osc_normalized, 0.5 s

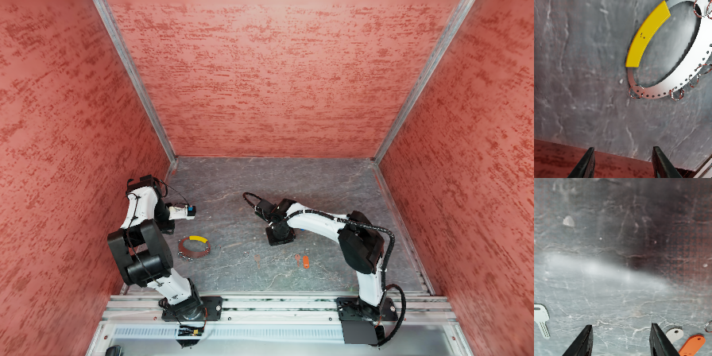R 227 -3 55, 0 0 -100, 24 -97 0, 42. L 262 427 112, -1 0 -100, -96 -29 1, 45. Camera -122 55 895, 63 -1 -78, 0 -100 1

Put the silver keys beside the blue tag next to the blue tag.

[-0.250, 0.267, -0.021, 0.001, -0.006, 0.004, 0.07, 0.000, 0.000, 0.000, 0.000, 0.000, 0.000, 0.03]
